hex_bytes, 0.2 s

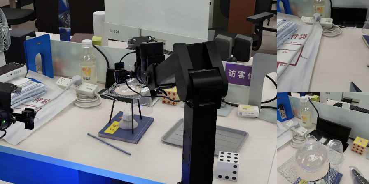R -1 461 1251, -23 26 94, 97 0 23, 88. L -354 578 1206, 31 21 93, 95 0 -32, 88. Camera 699, 0 39 92, 100 0 0

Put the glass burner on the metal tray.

81D7E48348107FD7FD000800800800800800800000
